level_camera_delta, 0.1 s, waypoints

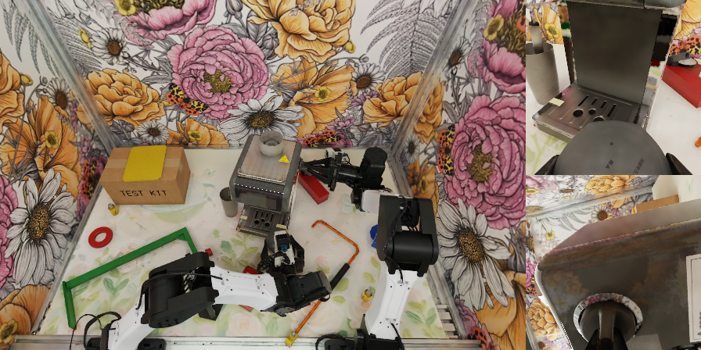R 132 658 577, -96 0 28, -6 97 -23, 10. L 42 781 393, -13 18 97, 99 -4 14, 74. Camera 883, 0 77 64, 100 1 0

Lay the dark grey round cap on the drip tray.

R500500500501500500494 L491505502500500506495
